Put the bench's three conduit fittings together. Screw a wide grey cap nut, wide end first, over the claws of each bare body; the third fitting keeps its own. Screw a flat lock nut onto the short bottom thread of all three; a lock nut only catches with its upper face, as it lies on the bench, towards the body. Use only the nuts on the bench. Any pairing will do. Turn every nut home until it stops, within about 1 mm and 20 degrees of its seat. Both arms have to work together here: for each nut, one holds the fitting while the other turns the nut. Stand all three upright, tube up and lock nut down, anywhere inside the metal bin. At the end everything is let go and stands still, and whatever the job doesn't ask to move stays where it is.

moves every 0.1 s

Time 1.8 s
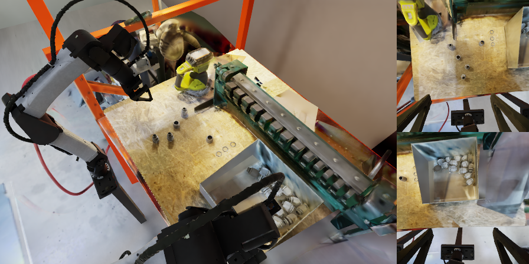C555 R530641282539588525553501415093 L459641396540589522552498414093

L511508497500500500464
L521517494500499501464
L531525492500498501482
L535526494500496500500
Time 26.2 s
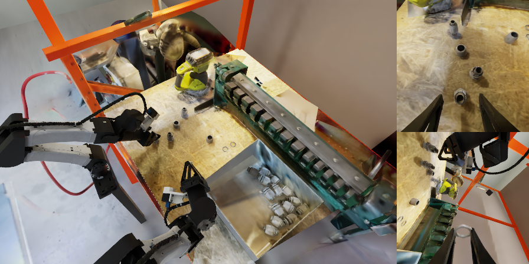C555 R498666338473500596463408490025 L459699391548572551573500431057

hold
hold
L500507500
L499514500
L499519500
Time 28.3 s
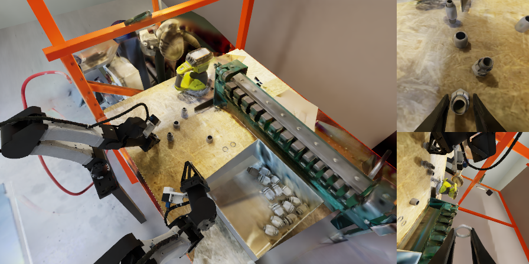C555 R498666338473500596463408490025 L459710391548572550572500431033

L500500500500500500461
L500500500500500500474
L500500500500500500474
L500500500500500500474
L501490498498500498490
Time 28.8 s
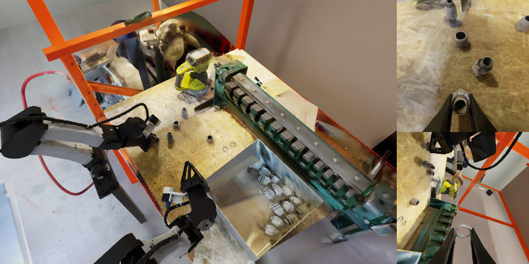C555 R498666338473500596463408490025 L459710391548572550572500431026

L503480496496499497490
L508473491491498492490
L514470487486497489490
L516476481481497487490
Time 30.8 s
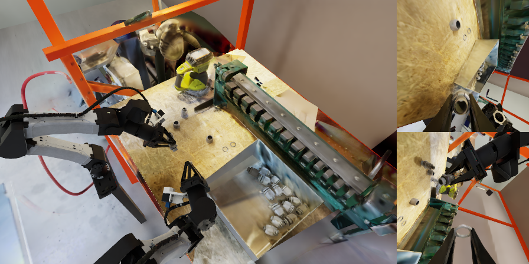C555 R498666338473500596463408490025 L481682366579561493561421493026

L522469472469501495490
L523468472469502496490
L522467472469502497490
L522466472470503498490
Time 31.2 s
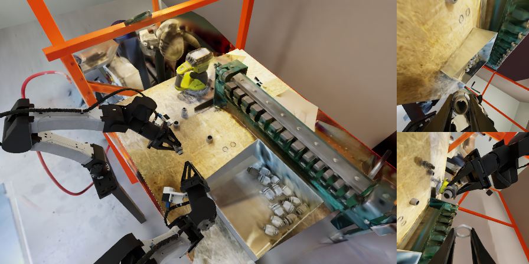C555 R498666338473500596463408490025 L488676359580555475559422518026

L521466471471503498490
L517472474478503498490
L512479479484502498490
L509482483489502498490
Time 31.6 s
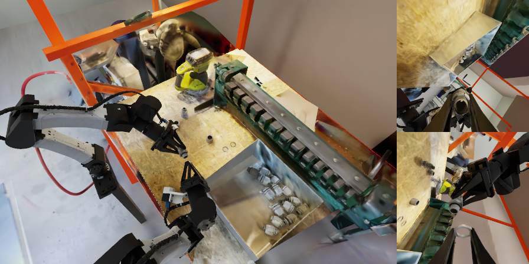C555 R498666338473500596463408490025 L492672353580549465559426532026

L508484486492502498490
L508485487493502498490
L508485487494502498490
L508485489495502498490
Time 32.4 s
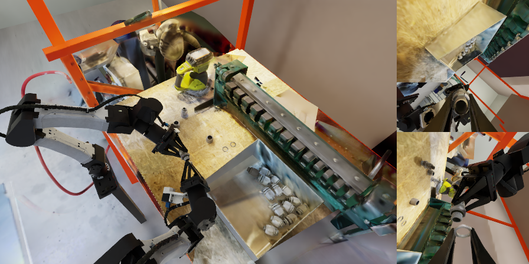C555 R498666338473500596463408490025 L494670349580547461560429537026

L504489496498501498490
L504490497
L502494498
L501497498
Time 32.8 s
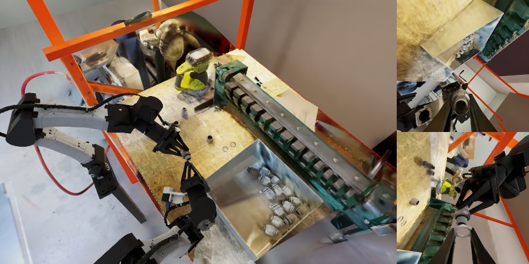C555 R498666338473500596463408490025 L495668348580545461559428538026

hold
hold
hold
hold
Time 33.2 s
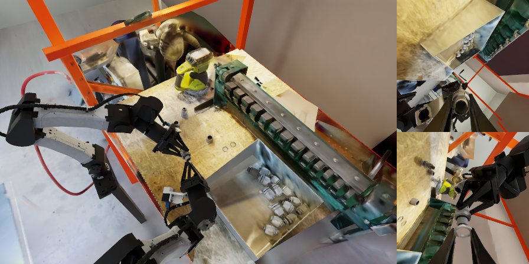C555 R498666338473500596463408490025 L495668348580545460559429538026

hold
L500500497
L500499495
L501499494
L501499498
L501499502
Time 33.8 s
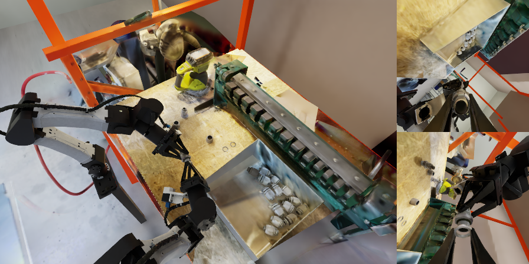C555 R498666338473500596463408490025 L495667345579544457560429537026

L501499504
L501499504
L501499504
L500499503
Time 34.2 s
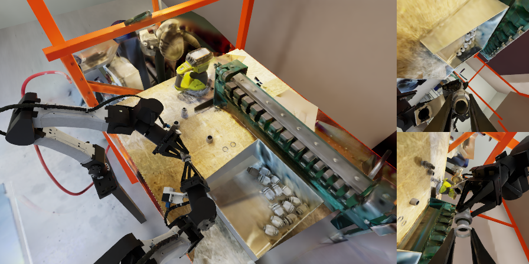C555 R498666338473500596463408490025 L495668346579545459560429537026

L500499502
hold
hold
hold
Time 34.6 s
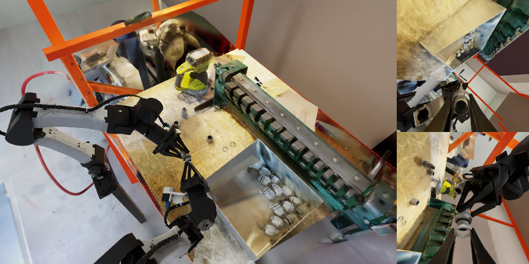C555 R498666338473500596463408490025 L495667346580545460559428538026

hold
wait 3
L500501498499501500490
L501501496
L502501494
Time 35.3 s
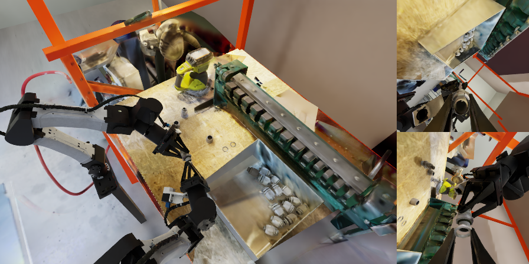C555 R498666338473500596463408490025 L495667346580544460558428538026

L502502493
L502503495
L502503494
R499500501497500513490 L499504493
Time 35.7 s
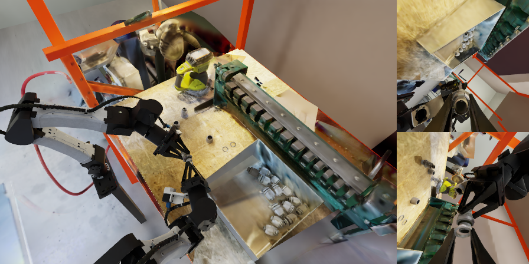C555 R499666338474500597464407490025 L496667345581544461558428538026

R499500501493500526490 L496505492
R499500501490500536490 L493506491
R499499501489500542490 L490507491499503500490
R499499501488500545490 L488508490498504500490
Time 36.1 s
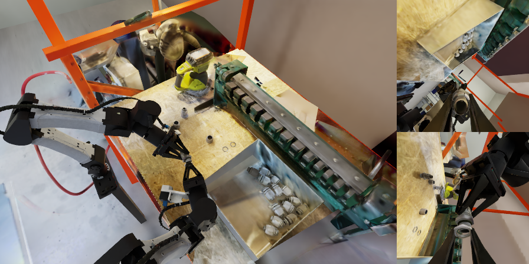C555 R498667337473500596488401497025 L495667345582544462557427538026

R500499501487500548490 L488508489498504501490
R501499501488501544490 L491507490500508502490
R502499501489502539490 L494506491501511502490
R503500502491502533490 L495505492503516503490
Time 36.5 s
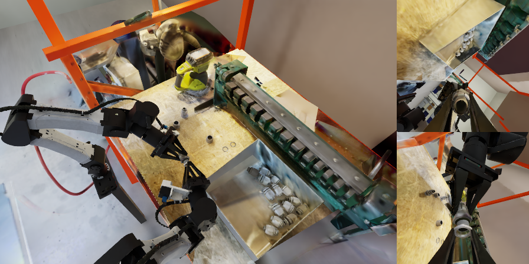C555 R497667337472501596533406510025 L494667344581544461557426536026

R503499502492502528490 L497504491504519504490
R503499502494502524490 L499503490503520504490
R503499502495502521490 L499503491503519504490
R502499501496502516490 L498502491502516503490
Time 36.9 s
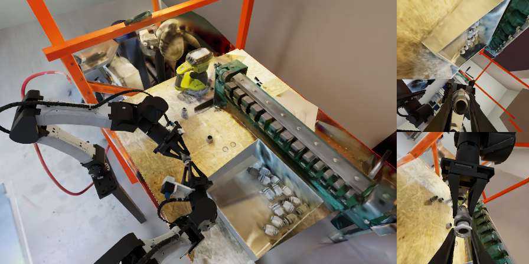C555 R497667337473501596553416515025 L496667344574549454564427524026

R501498501497501511490 L496502491501513502490
R500498501498501507490 L494503492499509501490
R500498501499501504490 L494503492498507502490
R501498501 L494502492497507502490
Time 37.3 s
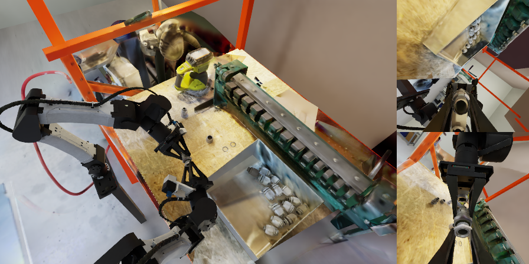C555 R497667337473501596558420517025 L496667344572550452565426520026

R501498501 L495502492497506502490
R501498501 L495502493497505502490
R502498501 L495502495498504502490
R503499501 L496502496498503502490
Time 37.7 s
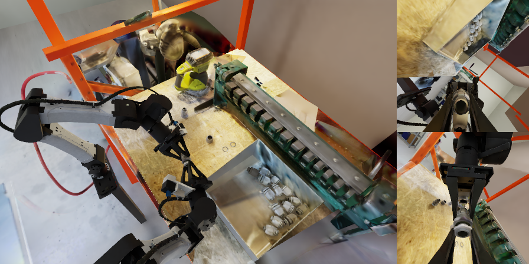C555 R496667337472501596559421518025 L495667343570549448565426518026

R504499501 L497503497498502502490
R504500501 L497503497
R504499501 L497503497
R504499501 L497503497
R504499501 L497502498
R504499501 L497503498
R504499501 L498503498
R504499501 L498502497
R504499501 L498503498
R503499501497502512490 L501502498
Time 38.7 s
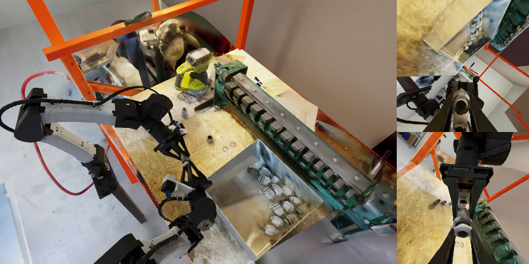C555 R496667337472501596560422518025 L495667343569549448566427518026

R503499501493502525490 L504501498499499501490
R503499501490502536490 L506499498
R503498501491501535490 L507498499499498500490
R502497501488501547490 L506497498
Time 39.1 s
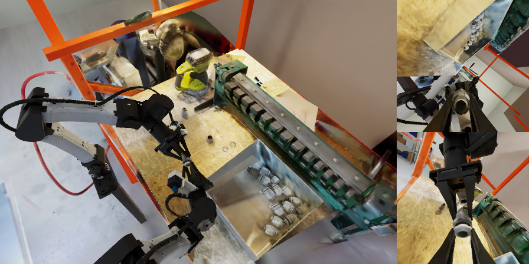C555 R496668337473502596581446524025 L496667343569550447566428519026

R501497501485500559490 L505497497
R501497501482500570490 L505497497
R501497501480500575490 L505498496
R501498501480500578490 L505498496
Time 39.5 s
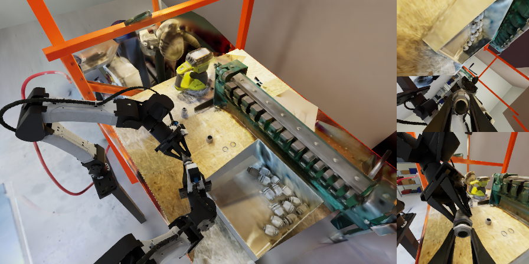C555 R496667337473502596596500527025 L496667343569549448566428520026

R501498501479500579490 L505498495
R501498501479500580490 L504498495
R501498501479500580490 L504498497
R501498501479500580490 L503498497
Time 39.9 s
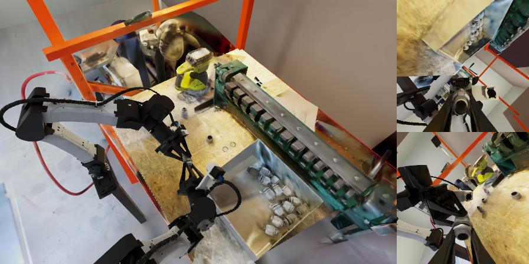C555 R495666337472502596559579516025 L497667343569549448566428520026

R501498501479500581490 L503498498
R501498501479500581490 L503498498
R501499500478500581490 L503498498
R501499500484500560490 L503497498
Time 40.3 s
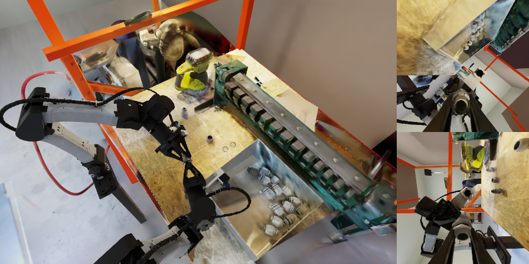C555 R496665337471501596490599496025 L496668343569550447567429522026

R500500500500500500490 L500500500500500500490
R500500500500500500490
hold
hold
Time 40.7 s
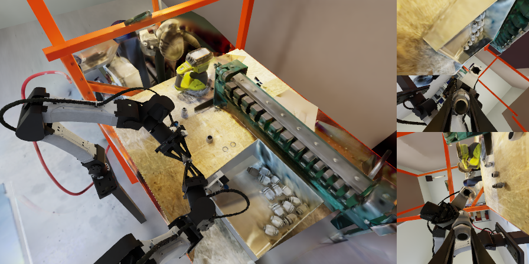C555 R496665337471502596482598493025 L496668343569550447567429521026

L500500500502500493490
L500500500504500486490
L500499500506500480490
R500498500 L501497500507499476490
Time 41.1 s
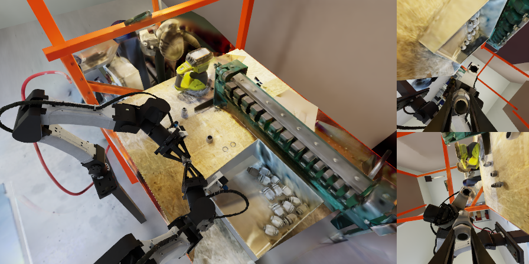C555 R495666337471502596481598492025 L496668342573545448561424520026

R502496501 L502495501508499474490
R502496501 L503494501509499473490
R503495501 L504493501510499472490
R503494501 L500500500500500500490
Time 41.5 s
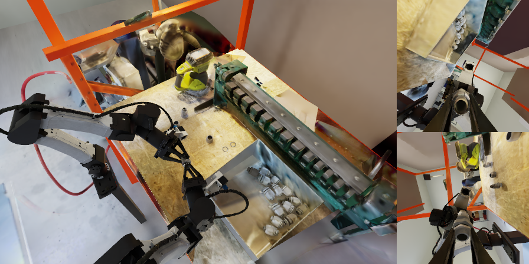C555 R495667337471503596486599493025 L496669342581530450544412518026

R503493501501501503490 L500500500500500500490
R503493501501500504490
R503494501
R503494501 L500500500502500497490
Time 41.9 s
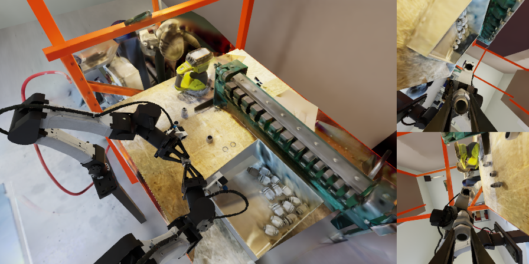C555 R495667337471503596482598492025 L496669342580532450546414519026

R503494501501500500537 L500501500502501497490
R503494501501500500537 L500500500502501497490
R502495501502500498528 L500500500502500497490
R492499498501495496500 L505497507503496496490
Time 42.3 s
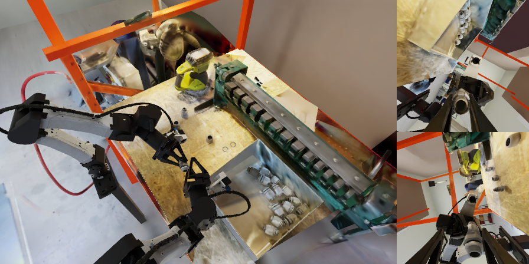C555 R499665338477501597478597494060 L494670339577532445548414517026

R489502497501494496500 L507497510503494496490
R489503497500494496500 L507496511503494497490
R491502497506495475500 L505494513506490503490
R492503498511496454500 L503492514510487508490
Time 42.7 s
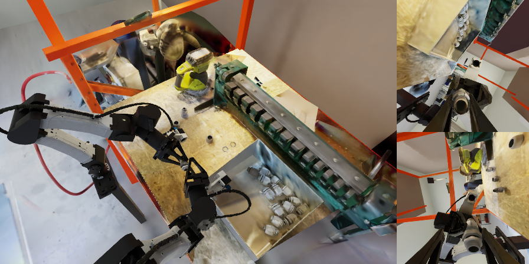C555 R498665338475501597485599495060 L495670340579532447546413517026

R493503498516497438500 L501489515512484513490
R495503498518498430500 L500488514513483515490
R496503499519498425500 L497494516514481518490
R496504499519498425500 L495500517513481521490
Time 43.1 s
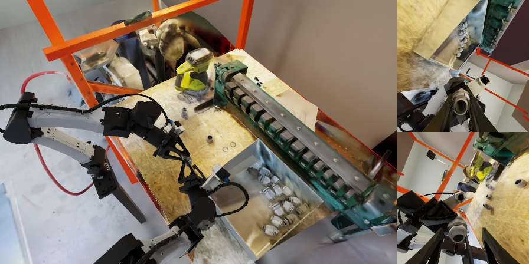C555 R497665338474501597545589511060 L496664343581545463552416513026

R496504499514499445500 L494504516510485517490
R497504499514499444500 L493505513510484517490
R497504499515499439500 L493508509510482519490
R497504499518499431500 L494504505511481520490
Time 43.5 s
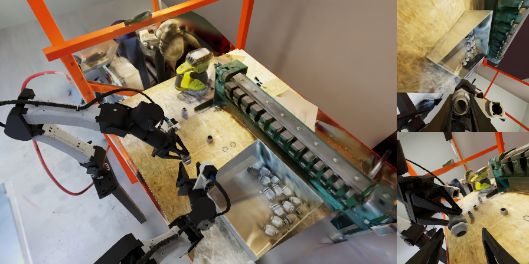C555 R496665337474501597590536524060 L495664343576561479564424510026

R497504499519499427500 L494500508512479520490
R497504499519499425500 L493501512513477520490
R497505499519499425500 L491503514514476521490
R498504499514499446500 L490505515511480516490
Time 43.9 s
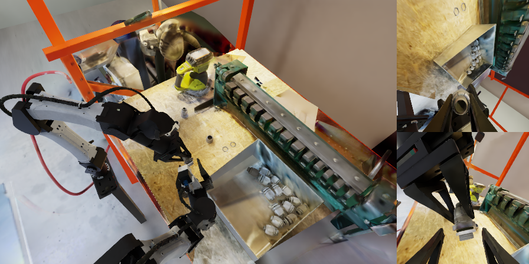C555 R497666338474500597590463524060 L496662341568574497573433512026

R499503500508499467500 L488506516508485512490
R499504500503499484500 L488505516505489508490
R499504500500500493500 L491502512503492505490
R499505500 L495499509502494503490
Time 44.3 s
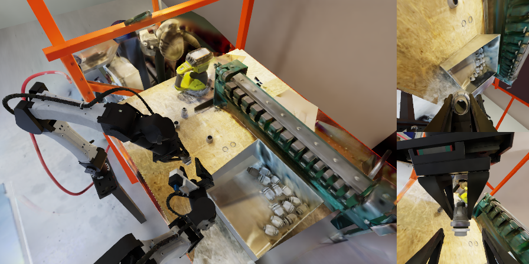C555 R497666338474500597579442521060 L494663343562578505577437514026

R499505500 L496498507501495502490
R499505500 L497498505501496502490
R499504500498500503500 L498499503
R499503500 L499501502
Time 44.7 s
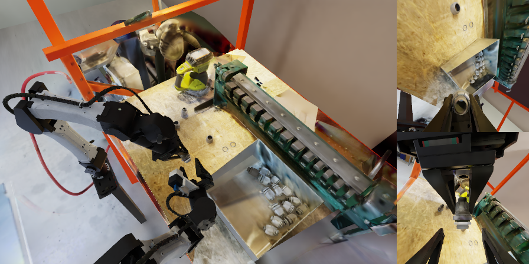C555 R497666338474501597579442521060 L493663345561579509577439517026

R500502500
R500501499
hold
hold
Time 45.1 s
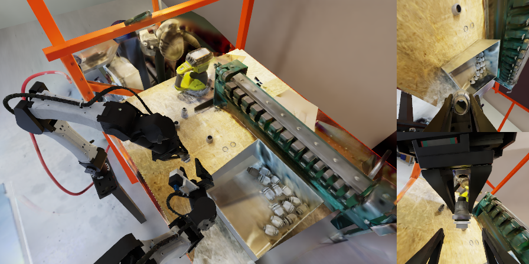C555 R497667338474501597580443522060 L493663345560579509577439517026

hold
hold
L502500495
L504500491
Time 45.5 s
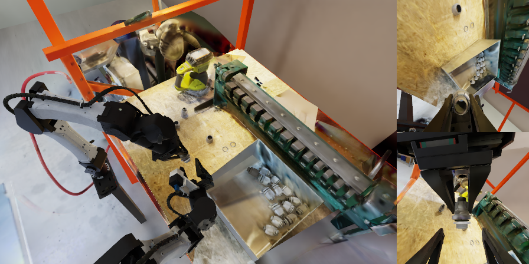C555 R497667338474501597580444522060 L493663345560579509577439517026

L505500491
L504499493
L504498494
L504497494
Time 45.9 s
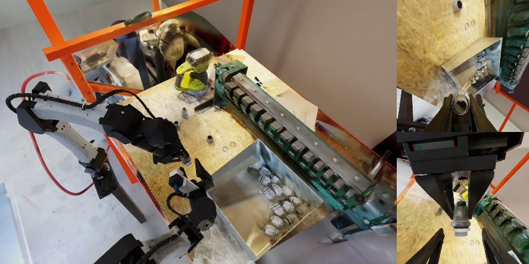C555 R497667337474501597580444522060 L494664343560580509578440517026

L506497491
L505498491
L504498495
L503497498
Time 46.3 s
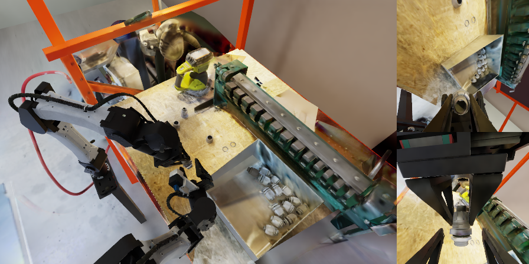C555 R497667337474501597580444522060 L495664340559580508578440516026

L503496500
L503496499
L502497499
L502498499
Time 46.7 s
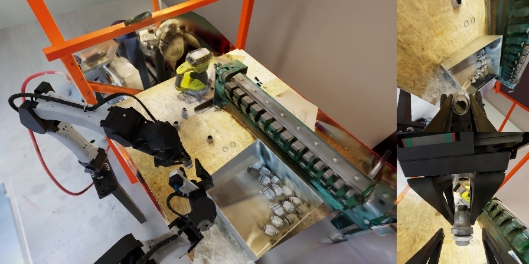C555 R497667337474501597580444522060 L495664340560580509578440517026

L502498499
L502498499
L502498499
hold
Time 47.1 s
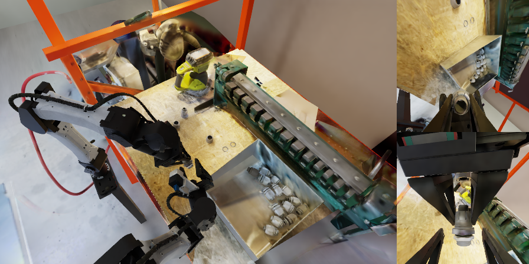C555 R497667337474501597580444522060 L496664340560579509578439517026

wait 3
L499501501
L498502502
L498502502
L498503502
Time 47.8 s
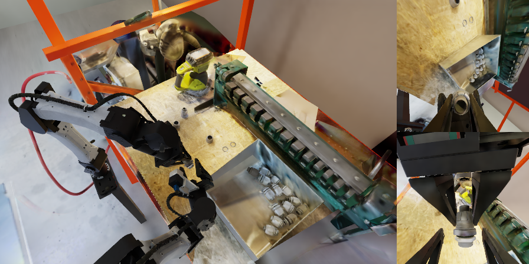C555 R497667337474501597580444522060 L496663340561579509577438517026

L497503502
L497503502
L497503502
L497503502
L497503501
L497503501
L497503501
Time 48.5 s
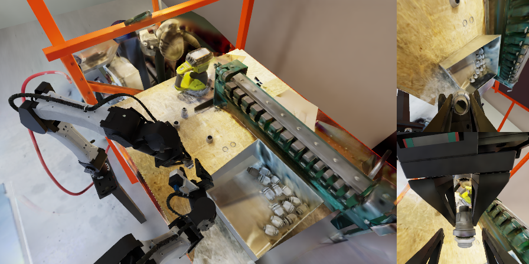C555 R497667337474501597580444522060 L496664340561579509577439517026

L497502501
hold
hold
hold
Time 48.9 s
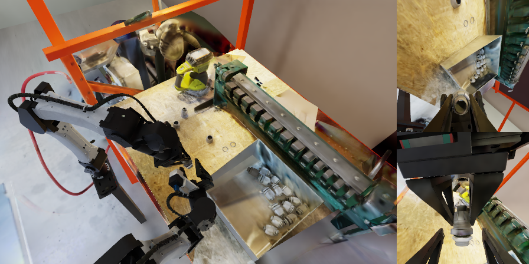C555 R497667337474501597580444522060 L495664340561579509577439517026

hold
hold
hold
R500500500500500500460
R500500500500500500460
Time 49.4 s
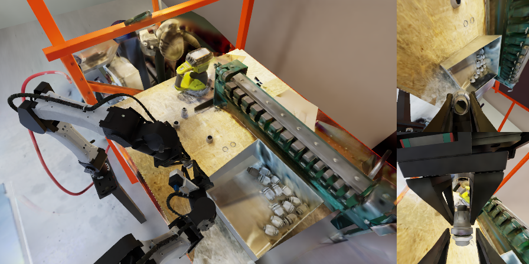C555 R497667337474501597580444522036 L495664340561579509577439517026

R500500500500500500460
R500500500500500500471
R500500501500500500471
R500500500500500500471
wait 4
L500500499500500500521
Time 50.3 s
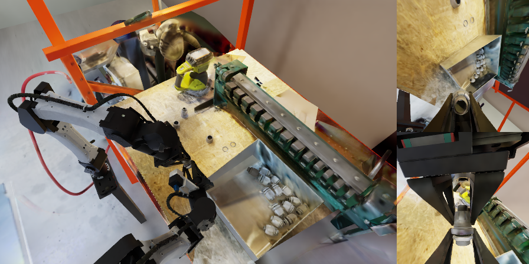C555 R497667337474501597580444522030 L495664340561579509577439517027

L500500499500500500521
L500500499500500500519
hold
hold
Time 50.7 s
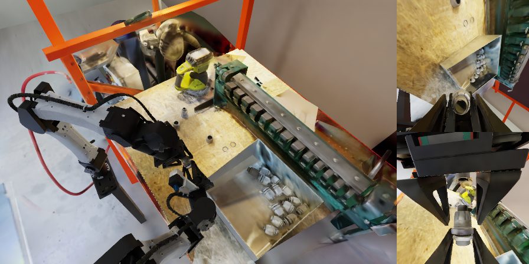C555 R497667337474501597580444522030 L495664340561579509577439517046

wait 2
L494495506
L489490513
L488491525500499503511
L488495534500498506511
L498509534500497511506
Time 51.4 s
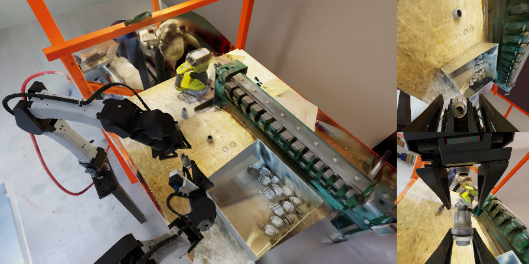C555 R497667337474501597580444522030 L493662347560579510577439520057

L508517531500498513500
L514521525499498513500
L516526525498498514500
L517525525498497514500
